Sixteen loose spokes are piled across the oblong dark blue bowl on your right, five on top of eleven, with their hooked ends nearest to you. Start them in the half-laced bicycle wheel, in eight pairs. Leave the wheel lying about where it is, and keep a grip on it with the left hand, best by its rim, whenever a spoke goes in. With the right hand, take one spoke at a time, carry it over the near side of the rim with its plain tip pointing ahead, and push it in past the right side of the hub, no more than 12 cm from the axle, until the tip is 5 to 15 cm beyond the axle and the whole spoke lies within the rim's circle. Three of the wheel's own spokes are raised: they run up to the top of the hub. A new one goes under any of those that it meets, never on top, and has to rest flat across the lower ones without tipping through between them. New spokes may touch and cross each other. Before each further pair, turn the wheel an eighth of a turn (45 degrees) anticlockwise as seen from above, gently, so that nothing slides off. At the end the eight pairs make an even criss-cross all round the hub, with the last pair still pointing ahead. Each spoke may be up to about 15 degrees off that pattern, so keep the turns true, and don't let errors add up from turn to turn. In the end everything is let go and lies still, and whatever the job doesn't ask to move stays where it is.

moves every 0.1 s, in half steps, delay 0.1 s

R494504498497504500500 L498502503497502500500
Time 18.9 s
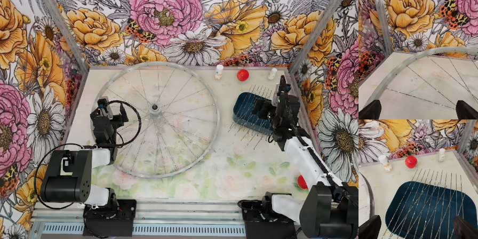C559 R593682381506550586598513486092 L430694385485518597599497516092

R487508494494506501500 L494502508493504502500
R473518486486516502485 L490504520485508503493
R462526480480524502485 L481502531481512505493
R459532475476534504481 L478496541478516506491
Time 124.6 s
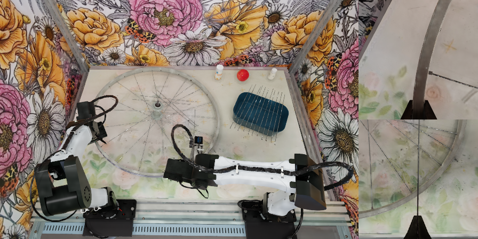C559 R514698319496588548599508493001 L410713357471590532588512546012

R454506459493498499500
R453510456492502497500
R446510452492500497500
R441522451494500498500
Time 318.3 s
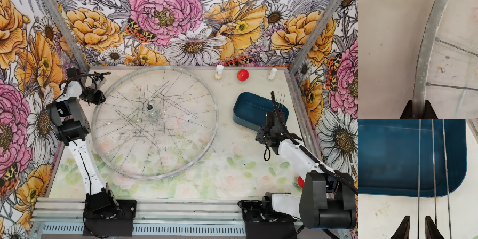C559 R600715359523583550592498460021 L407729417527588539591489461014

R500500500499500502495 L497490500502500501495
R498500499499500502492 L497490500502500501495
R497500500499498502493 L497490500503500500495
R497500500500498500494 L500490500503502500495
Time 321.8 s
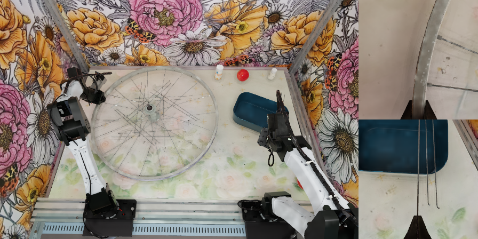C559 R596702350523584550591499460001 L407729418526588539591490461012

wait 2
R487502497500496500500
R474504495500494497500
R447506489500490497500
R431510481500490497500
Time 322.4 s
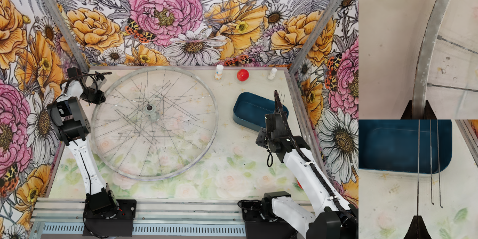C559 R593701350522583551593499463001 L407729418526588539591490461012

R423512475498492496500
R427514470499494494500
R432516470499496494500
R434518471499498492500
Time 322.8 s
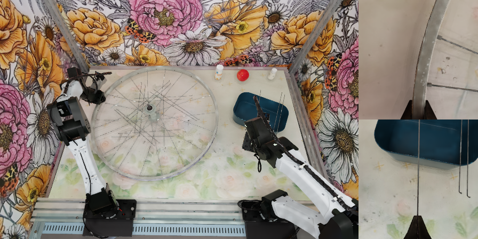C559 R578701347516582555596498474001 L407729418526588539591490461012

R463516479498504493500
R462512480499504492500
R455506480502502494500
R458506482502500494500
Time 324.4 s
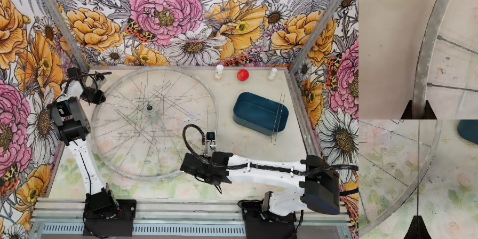C559 R532703330507580559600494496001 L407729418526588539591490461012

R448514466504496485500
R461514472503498487500
R465516473503502487500
R465516470503504487500
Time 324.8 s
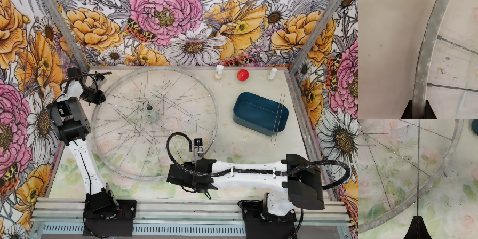C559 R521704324505580560600494499001 L407729418526588539591490461012

R450518466503502487500
R447520458503502487500
R451518459503504487500
R465516467504506485500
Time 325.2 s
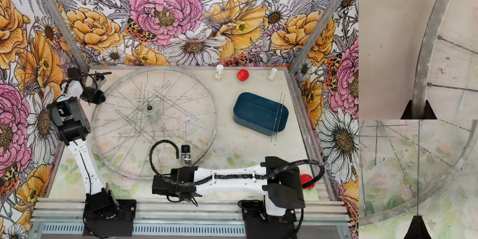C559 R509705318504580560600494500001 L407729418526588539591490461012

R466518466504506485500
R467520464504504482500
R478518473504504482500
R476524469504502482500
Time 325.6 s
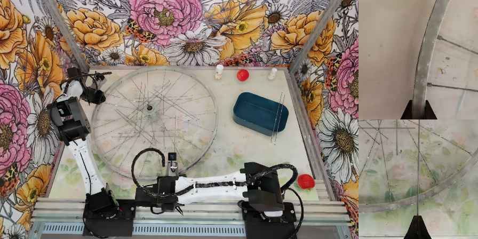C559 R497706311504580560600496499001 L407729418526588539591490461012

R476526466505504481500
R485526473505504481500
R494528482505502481500
R507524498503502480500
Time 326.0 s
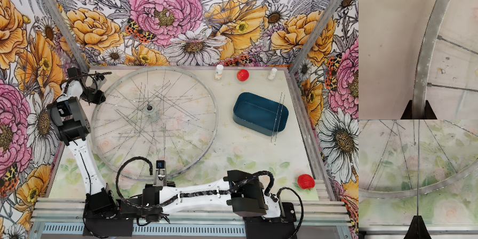C559 R488707305503580560600496499001 L407729418526588539591490461012

R512518530505502481500
R515514555505502481500
R525516581505502481500
R523516600506500482500
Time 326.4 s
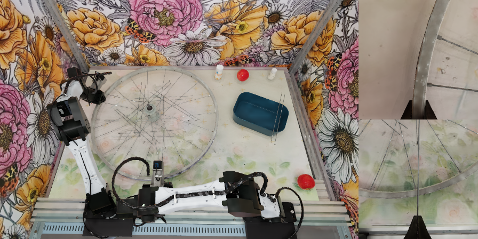C559 R487707308505580560600496498001 L407729418526588539591490461012

R521516606506498482500
R520514574506494482500
R520518572505492484500
R521522577505492484500
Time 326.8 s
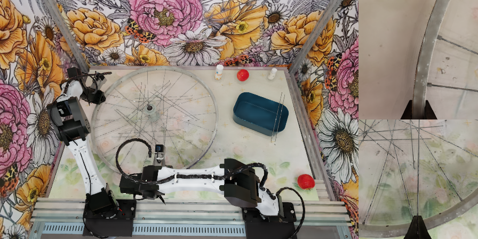C559 R487708322508579561600495495001 L407729418526588539591490461012

R524524590504494485500
R523518581503496487500
R521524580503496487500
R518530568503494487500
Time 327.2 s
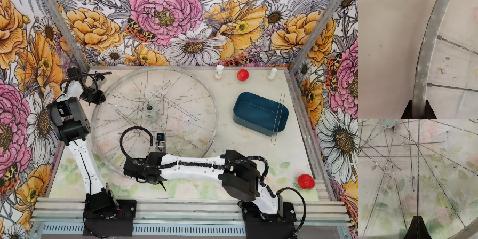C559 R488709334508579561600494495001 L407729418526588539591490461012

R518534565501494486500
R520538559500494484500
R522542550500496484500
R520544536498496483500
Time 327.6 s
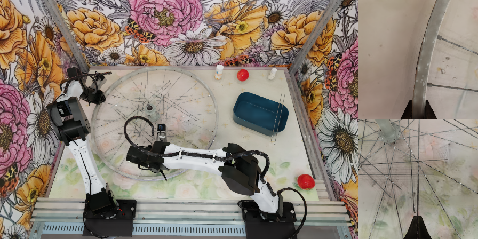C559 R488709343506578562600495496001 L407729418526588539591490461012

R519550525498494483500
R521554519495496483500
R522554517495496483500
R522556517495498483500
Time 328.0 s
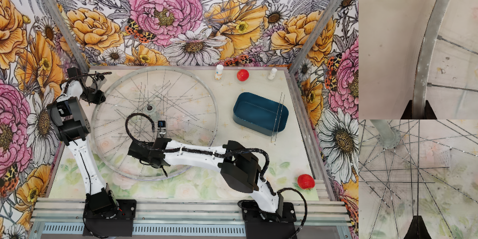C559 R488710347506577563600495497001 L407729418526588539591490461012

R523558516495498483500
R524558514495498483500
R525556510495498483500
R524552509494498485500
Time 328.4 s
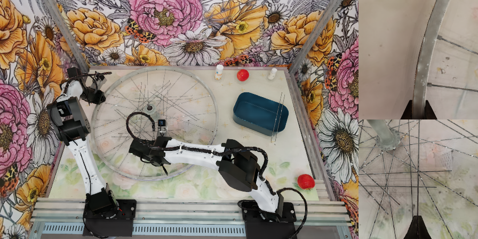C559 R489712349506577563600494497001 L407729418526588539591490461012

R523548506494498485500
R523546503494498485500
R524546501492500484500
R524546501492500484500
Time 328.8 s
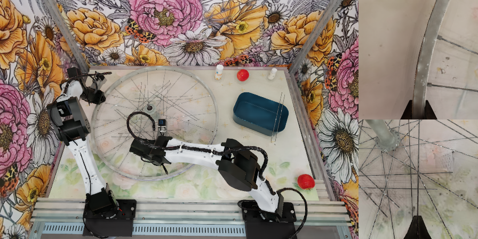C559 R488712350506577564600495497001 L407729418526588539591490461012

R524546501492500484500
R520540500494500485500
R514524498495498491500
R508510496
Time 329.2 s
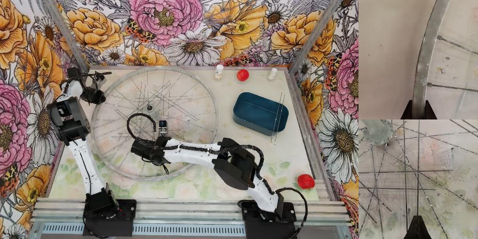C559 R490717351510578562599490497001 L407729418526588539591490461012

R505500497
R501494498
R497492500
R499492502
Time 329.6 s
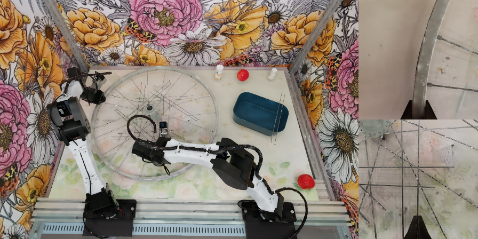C559 R492719350511579561599487498001 L407729418526588539591490461012

R499492502
R499492502
R499492502
R497492500
R497492500
R497492500
R497492500
R497492500
R497492500
R497492500
R497492500
R497492500
R497492500
R497498500
R497502500
R497510500
R496516502
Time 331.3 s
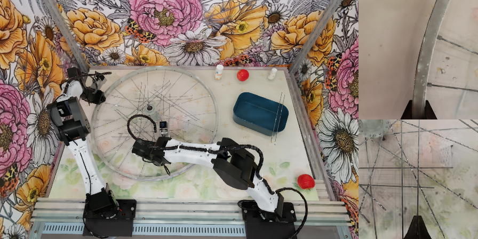C559 R492718350511579561599487498001 L407729418526588539591490461012

R496516502502500501507
R497518500502500501507
R498518499501500498511
R501520498501500498508
R503520500
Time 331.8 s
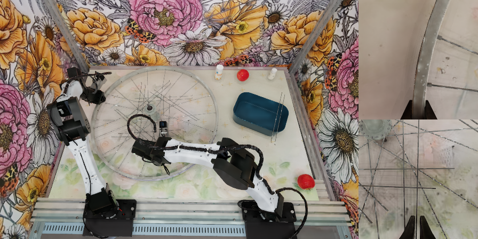C559 R491718351510578561599489498009 L407729418526588539591490461012

R503520500
R504520498
R505520497
R504516498
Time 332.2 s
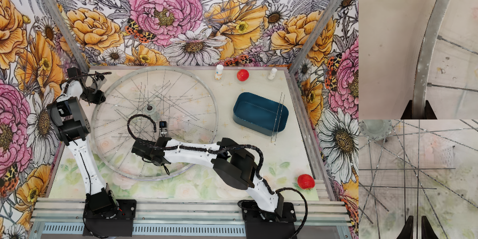C559 R491719351510578561599489498011 L407729418526588539591490461012

R504508498
R500492500
R498480499
R494450498
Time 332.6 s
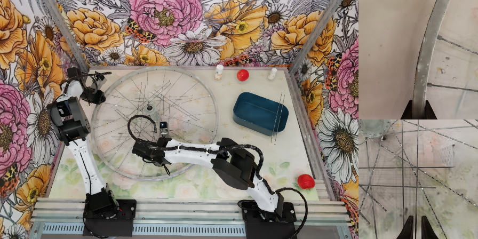C559 R491719350510578561599488498011 L407729418526588539591490461012

R490422500
R502418504502502501500 L498500499
R521428506 L498498499500500503500
R555450510500506497500 L496494492499498504500
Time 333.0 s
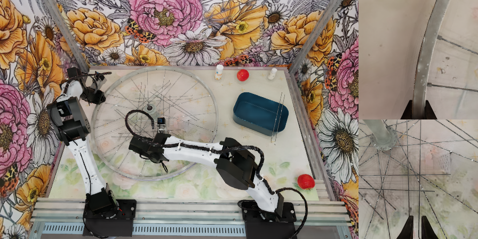C559 R490711351509578561599489498011 L407729418526588539591490461013

R578464518498508499500 L494488488499496507500
R578480521498510499500 L490486490499494507500
R577486525497508500500 L486484486500492510500
R570488524498506503500 L481486482500488510500
